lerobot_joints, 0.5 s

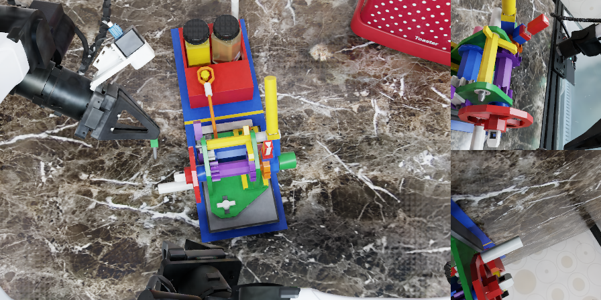R joints 86 90 63 -30 38 -102, 127 66 144, 63 39 -68, -10 90 42, 30. L joints -9 107 88 -86 63 55, 281 107 204, -26 -86 -44, -69 -15 71, 9. Camera 1 -2 853, 36 1 -93, 0 -100 -1
{"right_j1.pos": 86.5, "right_j2.pos": 90.2, "right_j3.pos": 62.7, "right_j4.pos": -29.8, "right_j5.pos": 37.7, "right_j6.pos": -102.4, "right_grip.pos": 32, "left_j1.pos": -9.1, "left_j2.pos": 106.7, "left_j3.pos": 88.1, "left_j4.pos": -86.1, "left_j5.pos": 62.6, "left_j6.pos": 54.7, "left_grip.pos": 9}

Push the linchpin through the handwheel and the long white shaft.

{"right_j1.pos": 86.5, "right_j2.pos": 90.2, "right_j3.pos": 62.7, "right_j4.pos": -29.8, "right_j5.pos": 37.7, "right_j6.pos": -102.4, "right_grip.pos": 33, "left_j1.pos": -10.9, "left_j2.pos": 113.4, "left_j3.pos": 80.8, "left_j4.pos": -69.3, "left_j5.pos": 69.8, "left_j6.pos": 49.7, "left_grip.pos": 0}
